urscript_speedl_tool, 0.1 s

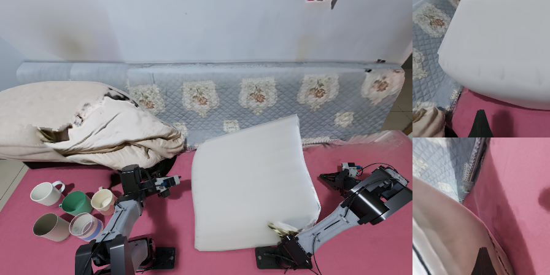R 506 755 400, -61 50 61, 37 87 -33, 0. L -111 704 366, 81 29 51, 32 50 -80, 0. Camera 885, 0 77 63, 100 0 0

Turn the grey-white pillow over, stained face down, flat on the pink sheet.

speedl(in_tool([-0.020, 0.015, -0.015, 0.00, -0.04, -0.05]), a=5) # right
rq_move(255) # right
speedl(in_tool([-0.040, 0.084, -0.016, 0.00, -0.02, 0.26]), a=5) # left
rq_move(255) # left
